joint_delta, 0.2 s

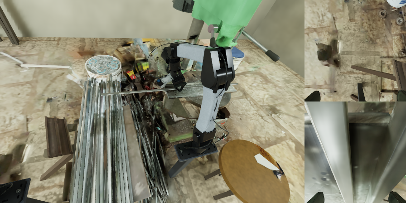R joints 7 110 88 -71 22 -80, 350 -417 29, -2 -37 -93, 100 -3 -1, 74. L joints 14 78 98 -84 6 11, 276 449 233, 45 0 -89, 1 -100 1, 92. Camera -181 -31 569, 60 -28 -75, -27 -95 14

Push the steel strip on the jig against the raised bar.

R500501493509501500501
